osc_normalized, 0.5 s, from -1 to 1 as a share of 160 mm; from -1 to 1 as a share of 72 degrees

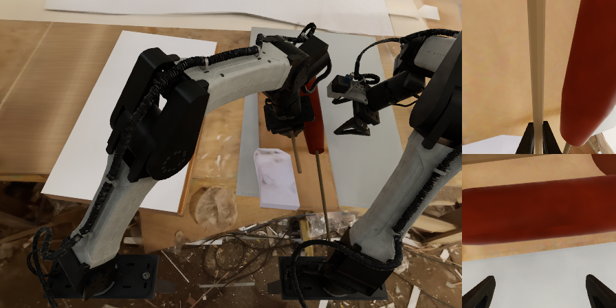R 386 -305 39, 10 55 -83, 99 -12 4, 93. L 318 -172 56, 0 -32 -95, 6 -95 32, 9. Camera -37 -11 597, 48 -2 -88, 1 -100 2

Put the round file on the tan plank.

[-0.001, 0.007, -0.012, 0.005, 0.002, 0.001, -0.99, 0.003, -0.018, -0.158, -0.001, -0.001, 0.000, 1.00]
